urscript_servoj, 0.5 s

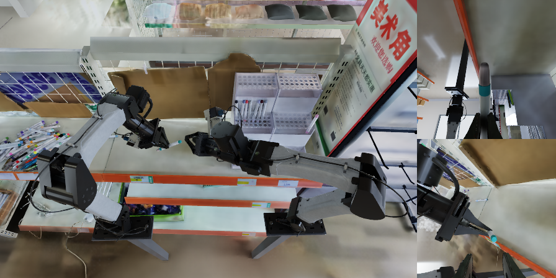R joints 64 73 56 -7 11 52, 212 48 265, 56 72 -40, 36 -65 -67, 33. L joints -17 86 75 -73 32 -102, 239 145 188, -7 -54 -84, 99 -12 -1, 9. Camera -195 -2 888, 54 0 -84, -2 -100 -1
servoj([1.1149, 1.2775, 0.9721, -0.1153, 0.1895, 0.9022]) # right
rq_move(163) # right
servoj([-0.2892, 1.5031, 1.3084, -1.2753, 0.5623, -1.7736]) # left
rq_move(230) # left

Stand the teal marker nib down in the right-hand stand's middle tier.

servoj([1.1149, 1.4966, 1.0200, 0.0367, 0.1774, 0.9045]) # right
rq_move(162) # right
servoj([-0.2989, 1.4866, 1.3356, -1.2787, 0.5990, -1.7615]) # left
rq_move(255) # left
